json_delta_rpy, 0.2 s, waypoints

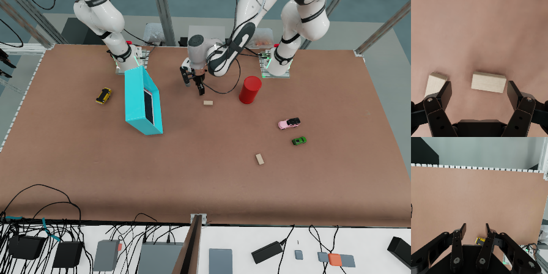R 309 -921 301, 0 0 -100, -100 -2 0, 55. L 222 -17 55, 2 0 -100, -94 -33 -2, 80. Camera 840 28 931, -32 0 -95, -2 100 1

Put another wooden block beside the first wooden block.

{"right": {"position": {"x": -0.1, "y": 0.0, "z": 0.0}, "grip": 0.61}, "left": {"position": {"x": 9.1, "y": 15.3, "z": 7.1}, "rotation": {"roll": 0.1, "pitch": 1.1, "yaw": 13.5}, "grip": 0.90}}
